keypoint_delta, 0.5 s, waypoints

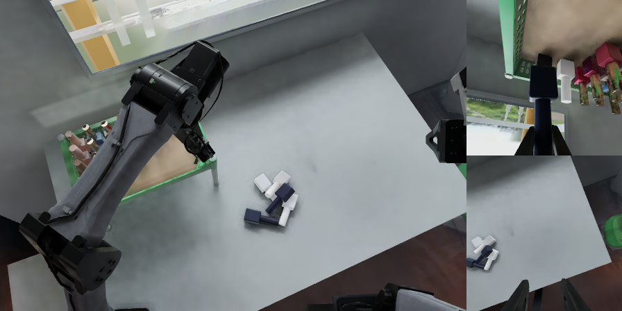R 366 557 269, -4 88 48, 100 2 5, 35. L -136 611 360, -32 82 48, -75 9 -65, 17. Camera 878, 0 92 39, 100 0 0

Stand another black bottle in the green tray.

R500500500495500500504500500 L501538511497493505475501483
